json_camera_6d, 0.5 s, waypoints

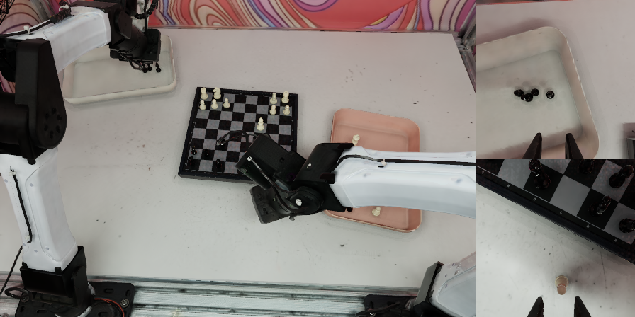R 64 83 722, -16 20 97, 93 -29 21, 24. L -207 -243 869, 8 -5 100, 99 8 -8, 17. Camera 708, -1 -53 -85
{"right": {"position": [0.064, 0.083, 0.722], "rotation": [-0.319, -0.937, 0.140, 0.934, -0.286, 0.214], "gripper": 0.024}, "left": {"position": [-0.207, -0.243, 0.869], "rotation": [0.078, -0.996, -0.053, 0.993, 0.082, -0.081], "gripper": 0.017}}

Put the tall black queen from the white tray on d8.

{"right": {"position": [0.065, 0.081, 0.720], "rotation": [-0.316, -0.940, 0.133, 0.935, -0.285, 0.210], "gripper": 0.024}, "left": {"position": [-0.236, -0.266, 0.902], "rotation": [0.061, -0.998, -0.034, 0.996, 0.063, -0.056], "gripper": 0.016}}
